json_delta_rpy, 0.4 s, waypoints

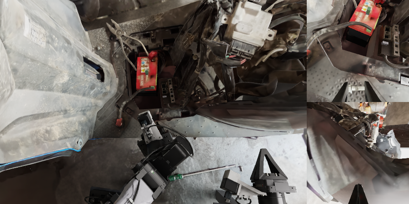R 221 -174 215, 97 10 -20, 21 -7 98, 0. L 267 118 58, 65 22 -72, 43 -90 12, 26. Camera 229 69 785, 17 8 -98, 11 -99 -6

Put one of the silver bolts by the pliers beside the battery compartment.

{"right": {"position": {"x": -0.1, "y": 0.0, "z": 0.2}}, "left": {"position": {"x": 0.1, "y": -3.1, "z": -16.1}, "rotation": {"roll": 2.0, "pitch": 0.5, "yaw": 0.6}, "grip": 0.24}}
